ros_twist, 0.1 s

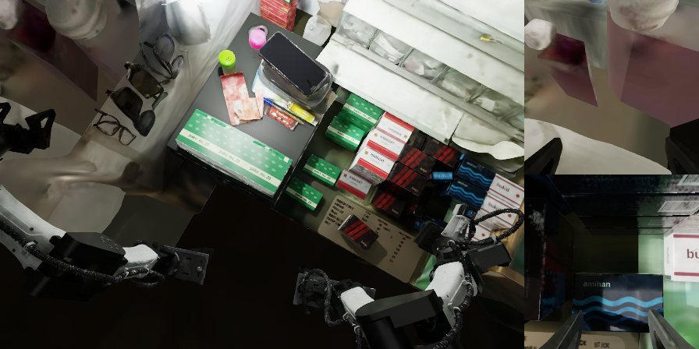R 221 -457 41, 48 -13 -87, -29 -96 -2, 59. L 268 513 298, 83 1 -56, 3 -100 2, 94. Camera 105 -11 951, 19 4 -98, 20 -98 0

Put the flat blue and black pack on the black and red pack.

right_twist: {linear: {x: 0.005, y: -0.011, z: 0.047}, angular: {x: -0.02, y: 0.01, z: -0.01}}
right_gripper: {position: 0.094}
left_twist: {linear: {x: 0.000, y: 0.000, z: 0.000}, angular: {x: 0.00, y: 0.00, z: 0.00}}
left_gripper: {position: 0.094}
